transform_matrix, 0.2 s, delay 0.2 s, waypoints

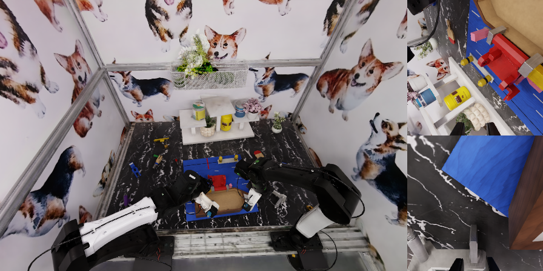R 188 -198 58, 5 -32 -95, 72 66 -19, 17. L 192 53 172, 53 -61 -59, -18 59 -78, 21. Camera -145 74 863, 66 -1 -75, -3 -100 -2
right matrix: -0.688 0.724 0.049 0.188 0.676 0.664 -0.320 -0.198 -0.265 -0.187 -0.946 0.058; gripper: 0.017
left matrix: -0.827 -0.185 0.530 0.192 -0.524 0.594 -0.611 0.053 -0.202 -0.783 -0.588 0.172; gripper: 0.021

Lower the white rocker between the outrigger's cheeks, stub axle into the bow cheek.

right matrix: -0.693 0.716 0.089 0.191 0.654 0.675 -0.341 -0.203 -0.304 -0.178 -0.936 0.062
left matrix: -0.827 -0.181 0.532 0.192 -0.523 0.595 -0.610 0.052 -0.206 -0.783 -0.587 0.172; gripper: 0.020
